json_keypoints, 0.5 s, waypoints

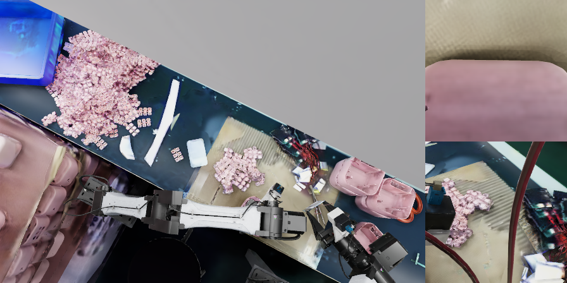R 270 -269 156, 48 78 -40, 85 -53 -1, 53. L 174 -133 50, -1 2 -100, -17 -99 -1, 28. Camera 149 2 1014, 18 9 -98, 46 -89 0
{"right": {"points": [212.4, -362.6, 203.8, 238.6, -249.6, 155.9, 301.0, -288.1, 155.4]}, "left": {"points": [174.9, -134.5, 169.9, 169.6, -156.3, 49.6, 177.6, -108.9, 50.3]}}

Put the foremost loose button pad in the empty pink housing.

{"right": {"points": [212.6, -362.8, 204.2, 240.5, -250.9, 156.1, 300.1, -287.5, 156.3]}, "left": {"points": [174.3, -134.2, 162.0, 170.4, -154.3, 41.9, 177.4, -112.9, 42.1]}}
